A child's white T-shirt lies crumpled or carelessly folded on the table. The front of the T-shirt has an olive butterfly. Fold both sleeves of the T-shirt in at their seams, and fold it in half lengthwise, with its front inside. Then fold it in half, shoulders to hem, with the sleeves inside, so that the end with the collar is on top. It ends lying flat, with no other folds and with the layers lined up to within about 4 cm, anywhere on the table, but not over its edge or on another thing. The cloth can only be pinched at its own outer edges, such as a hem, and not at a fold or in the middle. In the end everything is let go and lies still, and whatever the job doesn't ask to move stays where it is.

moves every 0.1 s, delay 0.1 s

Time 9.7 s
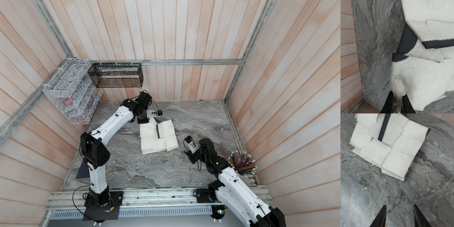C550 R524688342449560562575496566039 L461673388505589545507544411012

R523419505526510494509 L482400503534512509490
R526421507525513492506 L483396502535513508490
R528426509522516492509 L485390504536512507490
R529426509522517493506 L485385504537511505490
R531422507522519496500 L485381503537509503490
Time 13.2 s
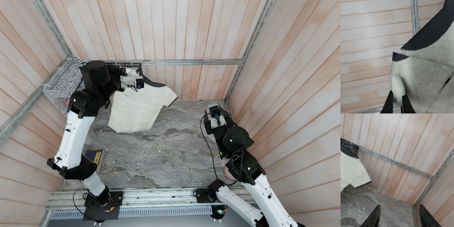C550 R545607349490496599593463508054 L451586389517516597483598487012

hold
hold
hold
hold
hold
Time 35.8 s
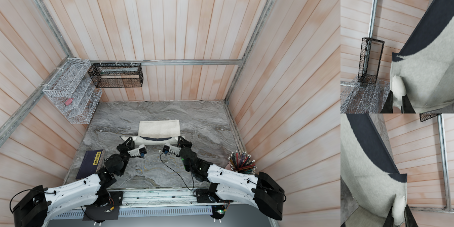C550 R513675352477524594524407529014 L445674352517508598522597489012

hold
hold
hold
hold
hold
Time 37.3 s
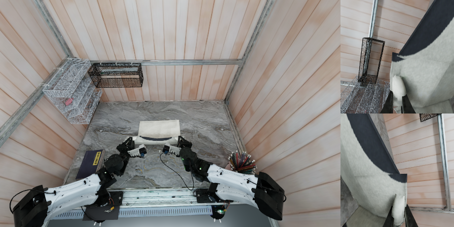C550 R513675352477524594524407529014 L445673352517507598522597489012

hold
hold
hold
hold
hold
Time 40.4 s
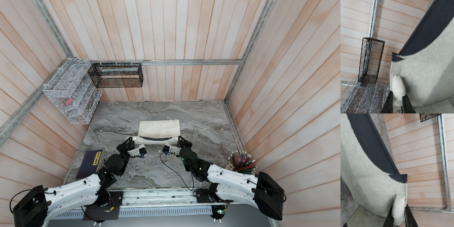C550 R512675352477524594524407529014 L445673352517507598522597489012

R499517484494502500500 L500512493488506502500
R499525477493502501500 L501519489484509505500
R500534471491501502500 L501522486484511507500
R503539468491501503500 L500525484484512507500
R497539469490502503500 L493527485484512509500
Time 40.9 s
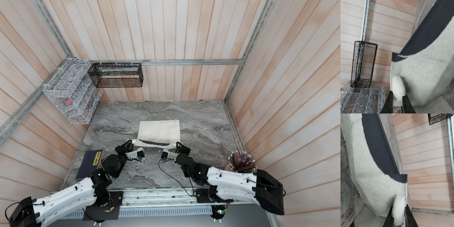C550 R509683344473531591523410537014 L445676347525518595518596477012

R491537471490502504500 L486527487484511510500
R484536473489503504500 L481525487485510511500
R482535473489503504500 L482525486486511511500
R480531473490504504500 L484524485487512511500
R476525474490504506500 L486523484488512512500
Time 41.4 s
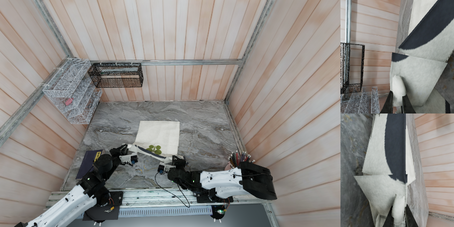C550 R502701330469546583520417553014 L435684344531534589506593463012

R480522475491504506500 L492524482487512511500
R487522477492503505500 L497523480486512510500
R509516485496502501500 L510527475481510505500
R526509493499501497500 L520529470477508501500
R541507499502498492500 L528531467472504500500
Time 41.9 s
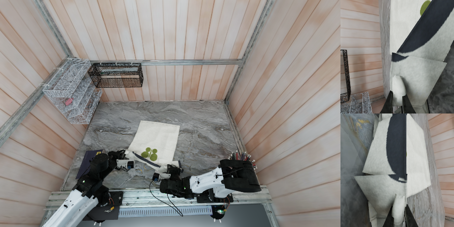C550 R497708322466551579523423559014 L434693338536549580493586450012

R547506502504496487500 L526532467468498500500
R543506503506493485500 L519532470477495498500
R537507504506492483500 L513531473487495494500
R527507503504493485500 L506524479498505496500
R518507501502493486500 L503517486504514499500
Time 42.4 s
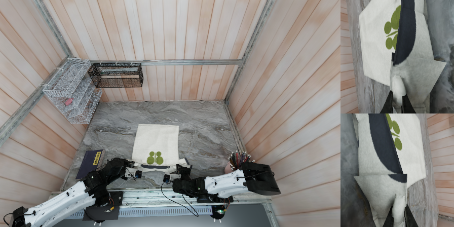C550 R510708323464549580516419556014 L446706324543568559486570430012

R511507500501495488500 L502506494505512500500
R509507499501497490500 L503503496502509501500
R508507499500498492500 L503502496500506502500
R508507499500499493500 L502502497499503501500
R508506500500500494500 L500503498
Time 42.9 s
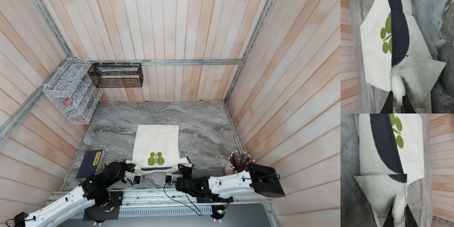C550 R512708323464549579508417556014 L447708322550564558481574436012

R508506500500500494500 L500503498
R507506500499500495500 L500503498
R507506500499500495500 L499503498
R506506499499500496500 L499502499
R504505499499500497500 L499502499
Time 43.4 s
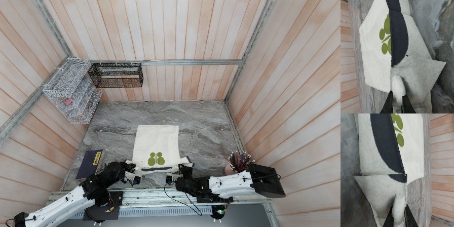C550 R513709323465550579506417555014 L447708322551565557479573435012

R503505499 L499501500
R501504499 L499502500
R501503499 L499501500
R501503499
R501503499
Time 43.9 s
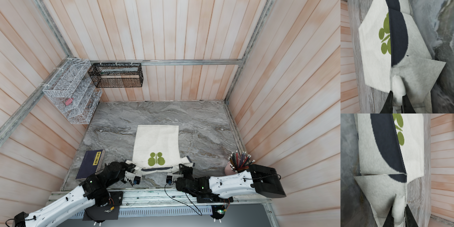C550 R514709323466550579506417555014 L447708322551565557479573435012

R501503499
R501503499
R501502499
R501502499
R501502499
R501502499
R500502499
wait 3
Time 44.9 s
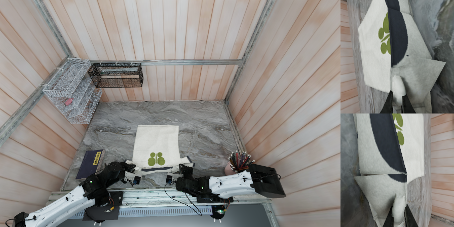C550 R514709323466550580506417555014 L447709322551565557479573435012

hold
L500500500500500500522
L500500500500500500522
L500500500500500500513
hold
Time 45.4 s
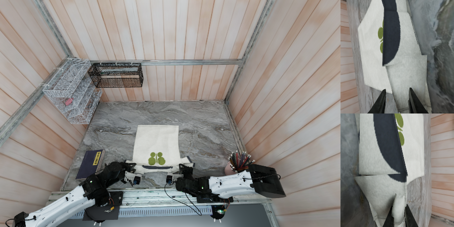C550 R514709323466550580506417555014 L447709322550565557479573435033

hold
hold
hold
hold
L496491496496498501500
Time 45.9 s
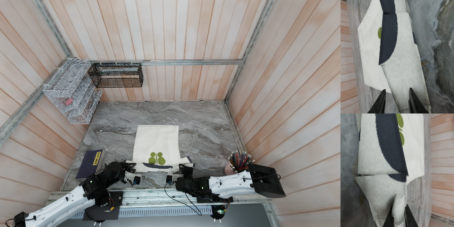C550 R514709323466550580506417555014 L447709322550565557479573435034

L492483492491496501500
L494465493481486498500
L498453495473476495500
L503468499466466497491
L506486502463461501491
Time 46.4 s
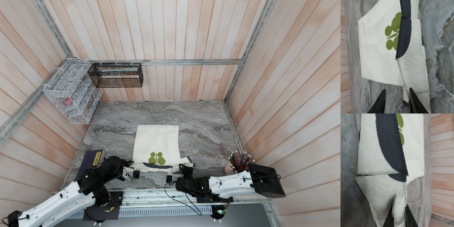C550 R514709323466550580507417555014 L447694322543575550495557418030

L509503506464457506489
L512505510466455508494
L520503514468453506490
L524502516468452505493
L527506517464451503492
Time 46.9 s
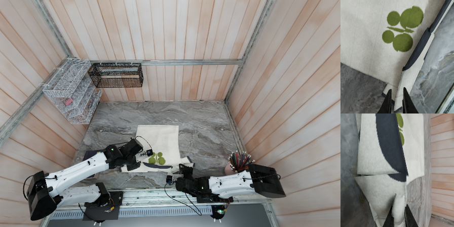C550 R514709323466550580507417555014 L455697328516595526534519408015

L526512515460451501495
L519512508464459499500
L513509500468468499500
L505502491478481499500
L502498489487490500500
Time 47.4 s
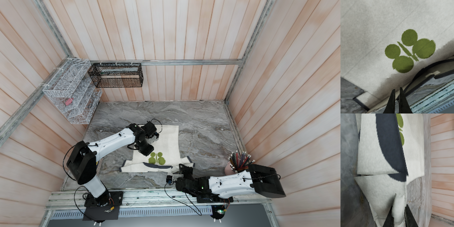C550 R514709323466550580507417555014 L466702339513599491578485440007

L498497487492496501500
L498497490495499501500
L498497492496500502500
L497498493497500502500
L498498495
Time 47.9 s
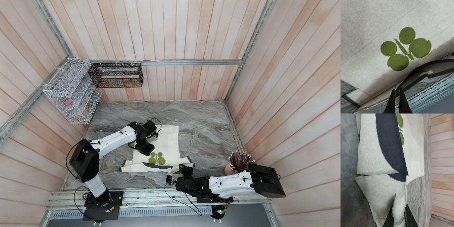C550 R514709323466550580507417555014 L466701337514598487581481444007

L498500496
L499500498
hold
hold
hold
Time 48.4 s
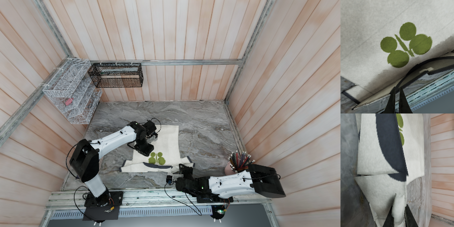C550 R514709323466550580507417555014 L465701336512598485581481445007

hold
R500501500500499499490 L505512501495502500500
L510524502490503500500
L512535494486504499500
L512539485484504498500
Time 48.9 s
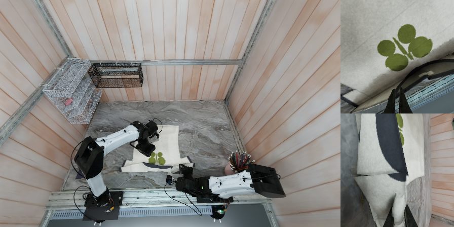C550 R514709323466550580507417555014 L468707336510597476581478445007

L508530479488503497500
L504524474492502497500
R500500499500499499516 L501514470495502498500
R500500499500499499517 L503506469498502498500
R499494496497497501516 L504498473501500497500
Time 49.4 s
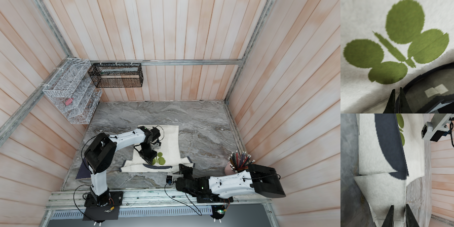C550 R514711323466552578504417556022 L468717328509593464580472446007

R494478495496497507500 L504494476503499496500
R497462494494500507506 L503493481504498496500
R503452493492504504505 L503495483504498497500
R508448497491519507500 L502497482504498498500
R514452500490532510500 L502498481505498498500
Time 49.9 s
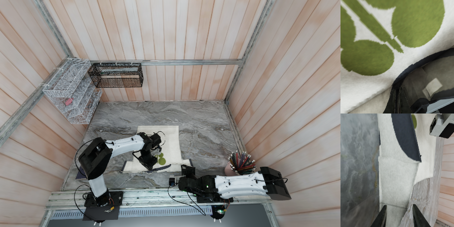C550 R517707318465563570498425566036 L469716319510593466579472446007

R512459504494539513500 L501497480506498498500
R508461509499543517500 L501496481508498498500
R505468514500540517500 L499485494510497499500
R502474517499536518500 L498474507511497499500
R502482520492542520500 L493459518513496499508
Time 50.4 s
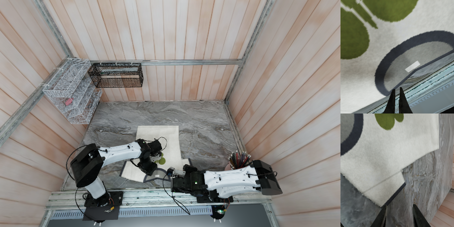C550 R522700317494573568527436572036 L470714312511595471579474444007

R501488521484548522500 L489447521514496500508
R499494520480554524500 L473459520512489503512
R497498518478556525500 L459478517509482507508
R496501516479558525500 L432499520506468513515
R494501516480559525500 L414511524505457517511
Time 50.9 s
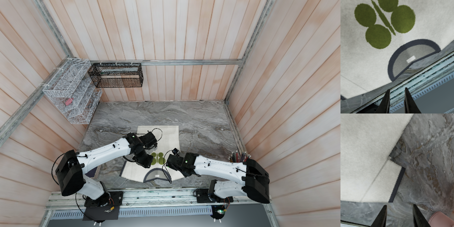C550 R528702323519590540578462550036 L465699319516598486585479451024

R493500516483557524500 L404512528506450518511
R492499518485555522500 L405510529507449518506
R491496518490545518500 L424507522506459515500
R490494518494535514500 L440506514504468513500
R489491516500521509500 L464504505503482509500
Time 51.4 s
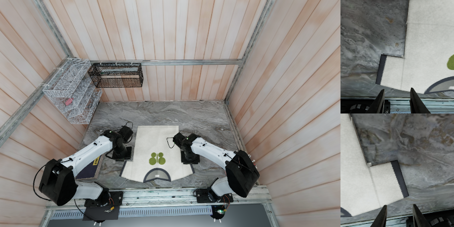C550 R530707326510599495598489486036 L431703332502600497599499514037

R490490516505511506500 L480502500502491507500
R492489517508505503500 L489501497502497505500
R494489518509503502500 L491501497502498504500
R495489519509502501500 L492501496501499503500
R495489519510502501500 L492501496501499503500
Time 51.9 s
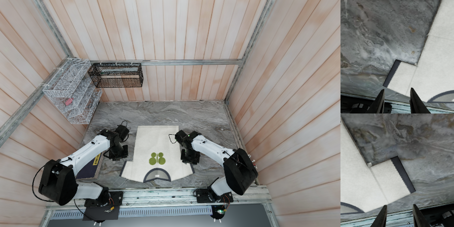C550 R529706325505599491597493478036 L427703332498600498598502520037

R496490518509501500500 L494501497
R499494514507500499500 L496501498
R500496510506500499500 L497501499
R500498506504500500500
R500499503
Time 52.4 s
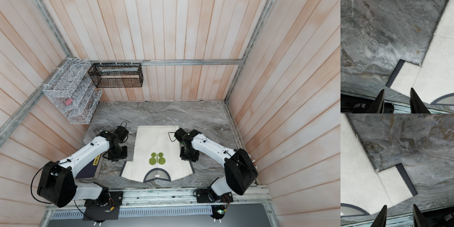C550 R528704329506600497597494476036 L426703331496600498598504521037

hold
hold
hold
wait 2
R504505498501490500500
R508510497503480501500
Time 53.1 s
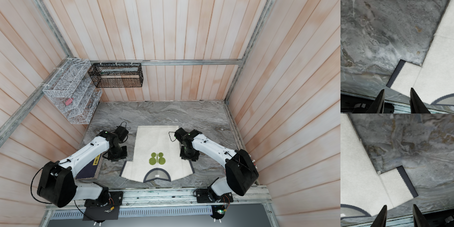C550 R528704330505600499597495476036 L426703331496600498598504521037

R514522496505466500500 L500509493504514500500
R517532497507456499500 L499518487507528499500
R513535502508461499500 L499531487510536500500
R507534507509469500500 L502538496513539499500
R499527512507481501500 L505536508512529499500
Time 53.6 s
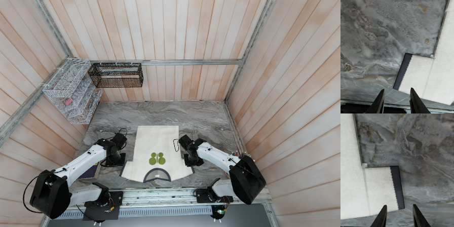C550 R534715326505600506598494516036 L423712323496600503600505496037

R496522512505489502500 L507530515510519498500
R496514511503494501500 L510514521509511498500
R498511505501496500500 L510506519507506498500
R500507502 L508502514505504499500
R501506499 L506501510503503499500
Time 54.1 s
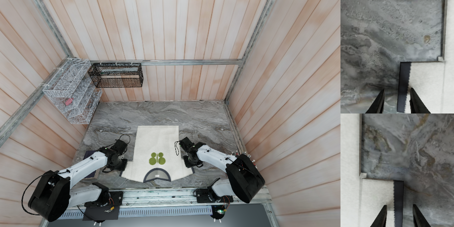C550 R533719329502599512597495524036 L423719325497600509599504483037

R502506498 L505501507502503499500
R503507497498498499481 L505501506502503499481
R503506497499499499481 L505500505502502499481
R502504498499499500490 L504500504501502500489
R501502498 L502500502
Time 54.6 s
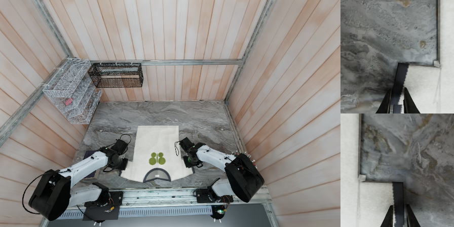C550 R533720330502599512596495526018 L424720326497599511598505481019

R501502498 L502500502
R501502497 L502500502
R501502497499501500482 L502500502501500499481
R501502497499501500482 L502500502501500499481
R501502498499501499487 L502500502501499499489
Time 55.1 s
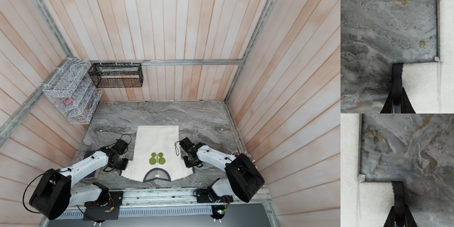C550 R533720330502599512596495526013 L424720326497599511598505480012

R501501498499501499488 L500500499500499499489
R501501498499501499488 L499500497499499500489
R501501499 L499500496
R501501499 L498500497
R501501499 L499500497
R501501499 L499500497
R501501499 L499500498
R501501499 L499500498
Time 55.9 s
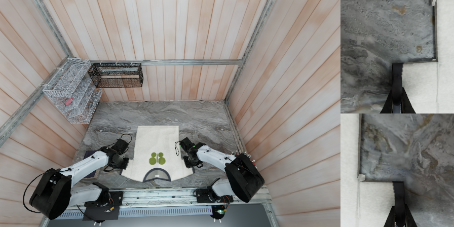C550 R533720329502599512596495526012 L425720327498599512598504481012

R501501499 L499500498
R501501499 L499500498
hold
hold
hold
R501501499
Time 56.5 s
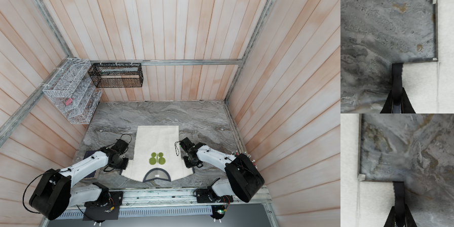C550 R533720329502599512596495526012 L425720327498599512598504481012

R501501499
R501501499500501499509 L500500500500500500509
R502501499
R502501499
R502501500
R502501499
R502501499
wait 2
R502501499
R501493499497501495500
R500485499495502491500
R496468501493504484500
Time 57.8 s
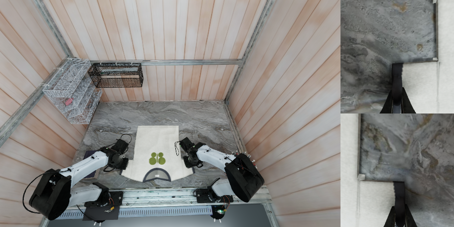C550 R533720329504599509596493525012 L424720327498599512598504481012

R492451502492505479500
R484440501493508478500
R483438497493511477500
R477452490494515478500
R471464488496517479500
